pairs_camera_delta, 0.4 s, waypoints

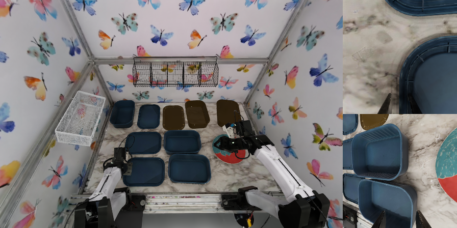R 256 174 793, -47 26 84, 86 33 38, 37. L -285 331 876, -18 35 92, 98 11 15, 19. Camera 906, 0 -64 -77

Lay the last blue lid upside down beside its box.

R: position x=-1 y=-1 z=+0 rotation rx=+0.3 ry=+0.7 rz=+0.4 grip=+1 | L: position x=+4 y=-50 z=-58 rotation rx=-0.4 ry=+0.1 rz=+0.1 grip=+1
